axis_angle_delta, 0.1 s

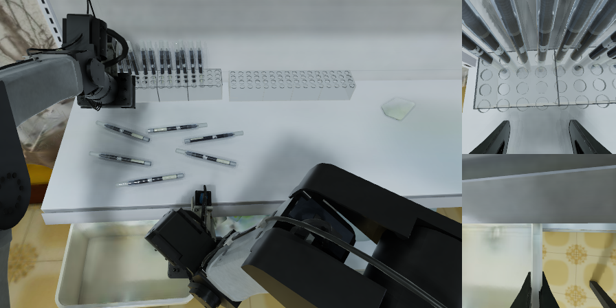R 283 44 -66, 49 19 -85, 2 -98 -20, 7. L 596 210 49, 61 3 -79, -1 -100 -4, 62. Camera 55 -2 561, 59 -5 -81, -6 -100 2

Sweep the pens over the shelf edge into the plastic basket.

right position: 0.4 -0.5 -0.8; rotation: -0.93 -0.22 -0.28 2.2; gripper: 0.0
left position: -0.9 -0.6 -0.5; rotation: -0.70 0.69 -0.19 2.1; gripper: 6.2
